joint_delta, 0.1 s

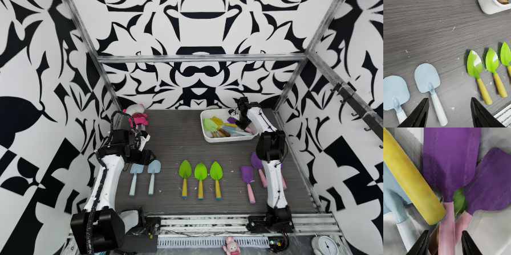R joints 7 146 137 -66 15 -37, 554 -283 59, 27 -22 -94, 62 -70 35, 42. L joints 8 68 59 -58 28 18, 269 264 178, 39 -41 -83, -33 -90 29, 55. Camera -118 63 895, 62 -1 -78, -1 -100 0

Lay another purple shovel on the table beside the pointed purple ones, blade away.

R490534496548491492499 L500500500500500500501
